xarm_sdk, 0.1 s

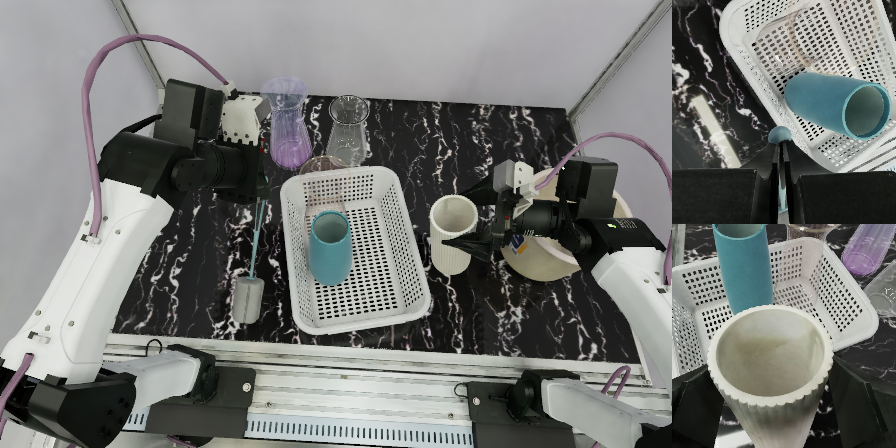R 267 -133 243, 18 95 -25, 98 -17 6, 76. L 291 186 270, 50 -43 -75, -33 -90 29, 1. Camera -38 57 810, 45 1 -89, 6 -100 2
right.set_servo_cartesian([267.5, -132.8, 243.1, 166.7, -75.2, 93.0])
right.set_gripper_position(760)
left.set_servo_cartesian([290.9, 186.4, 270.0, 158.6, -36.4, -6.9])
left.set_gripper_position(10)

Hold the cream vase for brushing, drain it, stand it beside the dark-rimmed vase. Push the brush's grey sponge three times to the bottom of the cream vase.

right.set_servo_cartesian([269.8, -139.3, 258.9, 165.9, -74.2, 91.1])
right.set_gripper_position(347)
left.set_servo_cartesian([299.8, 215.9, 225.2, 162.8, -27.6, -7.8])
left.set_gripper_position(0)
